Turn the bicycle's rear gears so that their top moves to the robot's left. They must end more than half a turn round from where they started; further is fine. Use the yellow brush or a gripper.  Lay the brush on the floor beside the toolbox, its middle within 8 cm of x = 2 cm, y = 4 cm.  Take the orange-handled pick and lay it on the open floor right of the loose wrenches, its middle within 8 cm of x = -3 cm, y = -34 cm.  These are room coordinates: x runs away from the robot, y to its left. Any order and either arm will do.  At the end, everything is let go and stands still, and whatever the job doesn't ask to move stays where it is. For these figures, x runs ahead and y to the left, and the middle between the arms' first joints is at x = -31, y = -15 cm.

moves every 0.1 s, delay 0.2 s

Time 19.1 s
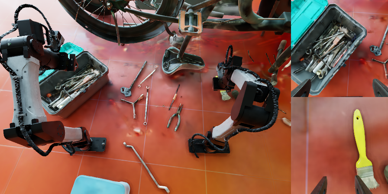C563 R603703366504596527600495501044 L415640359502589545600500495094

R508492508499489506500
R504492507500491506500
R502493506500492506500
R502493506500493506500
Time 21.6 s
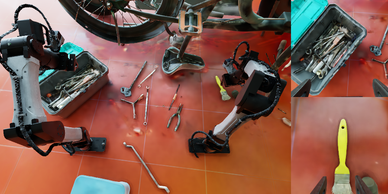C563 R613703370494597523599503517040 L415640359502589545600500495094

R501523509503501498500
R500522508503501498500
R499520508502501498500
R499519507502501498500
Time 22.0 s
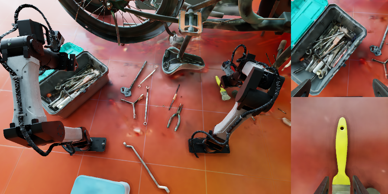C563 R614710371493597522599503516036 L415640359502589545600500495094

R499514505
R498510503
R498507502
R498507501
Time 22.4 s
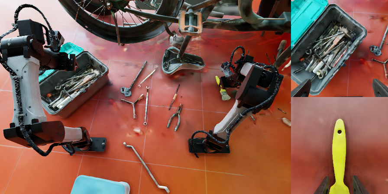C563 R614713373494597523599502516036 L415640359502589545600500495094

R497507500
R497507500
R498505500500501499464
R501502501501501499464
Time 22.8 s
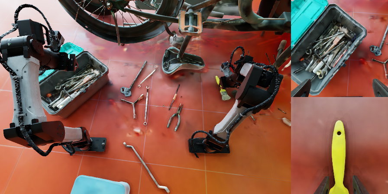C563 R614714373494597523599502516036 L415640359502589545600500495094

R502501501501501499487
R502501501501501499488
R502501500501500499488
R501501500500500499488
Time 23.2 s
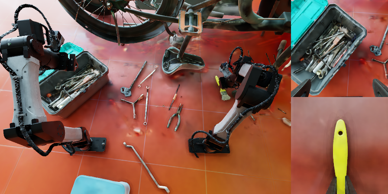C563 R613714373494597524599502515012 L415640359502589545600500495094

R501494500
R501488500
R501479500
R501469500
R501458501
R501447502
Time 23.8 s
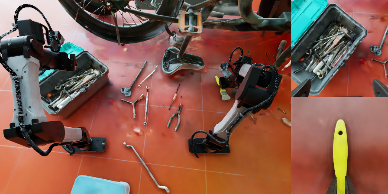C563 R613714373494597523599502515012 L415640359502589545600500495094

R500453500
R499463497
R497475494
R497480494
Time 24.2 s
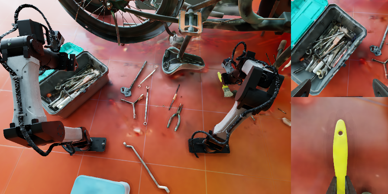C563 R614706375495597525599501515012 L415640359502589545600500495094

R498479496
R499479497
R499480498
R499486499
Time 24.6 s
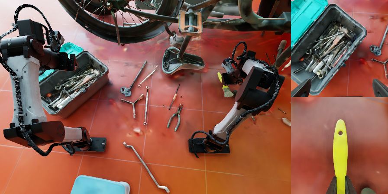C563 R614704374494597524599502515012 L415640359502589545600500495094

R499494498
R499501497
R499503498
R500502500
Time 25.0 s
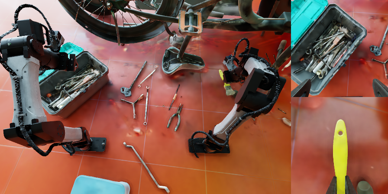C563 R614700374495597525599501515012 L415640359502589545600500495094

hold
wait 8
R488500497501501501490
R475499493501503502490
R462498488501505504490
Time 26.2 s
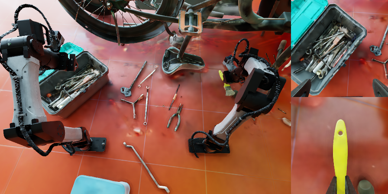C563 R613700374495597524599502515012 L415640359502589545600500495094

R457494487502507504490
R458492489503509504490
R459493490503510505490
R459495490503511505490
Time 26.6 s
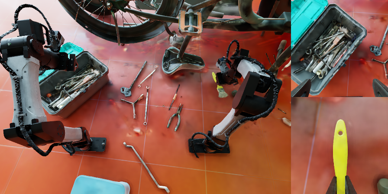C563 R599700370492597523599505514012 L415640359502589545600500495094

R459495489503511505490
R472496493503510504490
R473496493503510504490
R470497493503510504490
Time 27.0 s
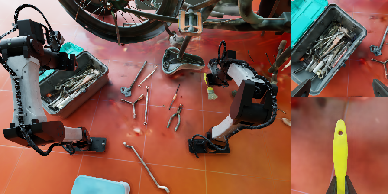C563 R585698366488596524599510509012 L415640359502589545600500495094

R463497489503511505490
R471497493503508504490
R473496494503510504490
R471497494503511504490
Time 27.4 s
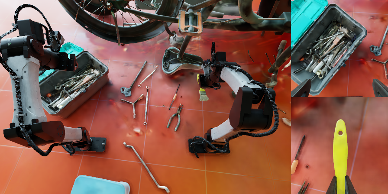C563 R573697364486596525599513505012 L415640359502589545600500495094

R464497491503511504490
R471497493503509504490
R474498496503511504490
R471498497503511504490
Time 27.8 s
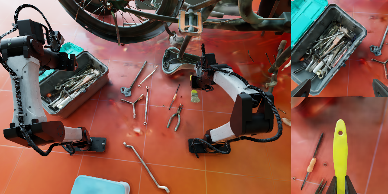C563 R561695361484595526599517500012 L415640359502589545600500495094

R464498495503511505490
R472498497504509504490
R474498499504511504490
R471499501504512504490
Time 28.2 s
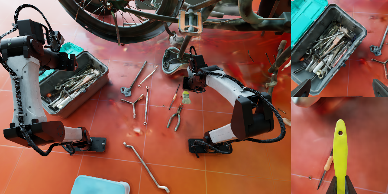C563 R550695359482595527598520495012 L415640359502589545600500495094

R463498501504512505490
R471499502504510505490
R471499507503511505490
R467500510503512505490
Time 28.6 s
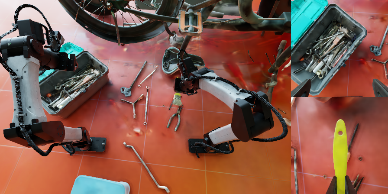C563 R539694356480594529597523490012 L415640359502589545600500495094

R459500512504512505490
R466499511504509505490
R468498514504510505490
R465498515504511505490
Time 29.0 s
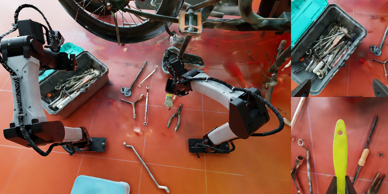C563 R528694356479593530595526484012 L415640359502589545600500495094

R457499516504511505490
R465500513504509505490
R467500515504510505490 L505493502504501499490
R465501517504511505490 L511487504508502499490
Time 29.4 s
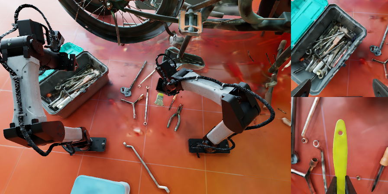C563 R517694357478592531593530479012 L415640359502589545600500495094

R457501519505511505490 L516480506512503498494
R465502514504508505490 L514480505512502498500
R466502515504509505490 L515475506515502497487
R465503518504510505490 L518473508517503496487
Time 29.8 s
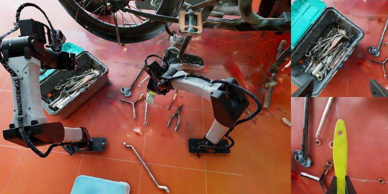C563 R505695359476591534591533474012 L417637359504587549600500492085

R457503521504510505490 L523469510520504495493
R466504515503508504490 L519474509516503495500
R467504514503508505490 L518474509516503495486
R466505516503509505490 L519473511517503495486
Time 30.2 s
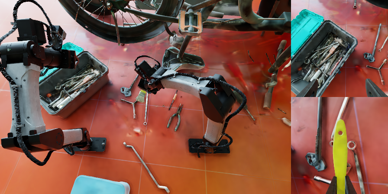C563 R494695363475590536588537469012 L422631360507580560599500489073

R458506518503510505490 L523469512520504495493
R467507514503508503490 L519473509517504496500
R469508513502508503490 L518471509518503495487
R469508514502509502490 L518470511518503495487
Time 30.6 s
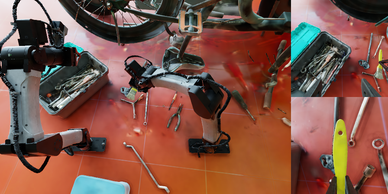C563 R482695366472588539584542465012 L427625362512571569599498485059

R462509516502510503490 L522467511520504495493
R474512510501508501490 L516470510517503496500
R476516507500508500490 L516468510519502496487
R475518509500509500490 L516466511520502495487
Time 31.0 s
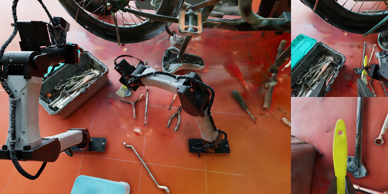C563 R469694370469585543579548462012 L433620364518561577598497480047

R468519512501509501490 L519463511522502495493
R471528508500508499490 L521455512525502495486
R476536506499506497490 L523450513528502495486
R488533505499505496490 L516457511524501495493
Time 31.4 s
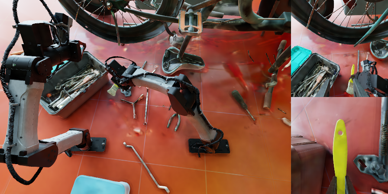C563 R458696373468583545574552458012 L440613366524549584596496474029

R497532504499504496490 L513457510523500495487
R502527503500504496490 L511458509522499495488
R501524505501504497490 L513459507522500495494
R500524505501503497490 L510463506520500495500
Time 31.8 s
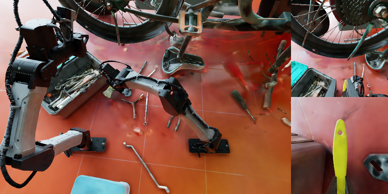C563 R454703373469584544574550456012 L447605369530534589595498469010

R499523505501502498490 L506465504518499495490
R499519505502502499490 L505467503516499495490
R499516506502502499490 L504470501515499495500
R498516505502502500490 L503473501513499496500
